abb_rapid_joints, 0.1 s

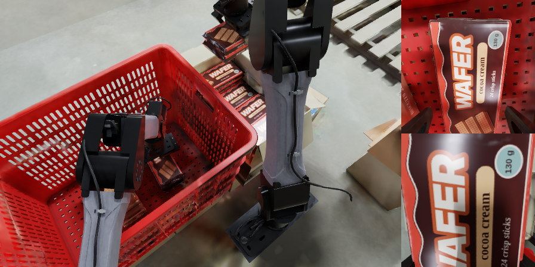R joints -24 124 118 -77 16 63, 388 -423 450, -1 -28 -96, -100 -2 2, 77. L joints -40 164 109 -28 -5 -33, 384 -103 104, 14 -1 -99, -13 -99 -1, 91. Camera -6 2 911, 40 -30 -87, -60 -80 0
T_ROB_R: MoveAbsJ [-24.3,124.0,117.5,-76.5,15.6,63.1], vmax, fine, tool0;
T_ROB_R: g_MoveTo 76.7;
T_ROB_L: MoveAbsJ [-39.8,163.7,109.0,-28.3,-4.5,-33.2], vmax, fine, tool0;
T_ROB_L: g_MoveTo 90.8;

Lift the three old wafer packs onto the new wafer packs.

T_ROB_R: g_MoveTo 72.0;
T_ROB_L: MoveAbsJ [-40.2,164.9,110.7,-28.8,-4.5,-33.5], vmax, fine, tool0;
T_ROB_L: g_MoveTo 92.0;
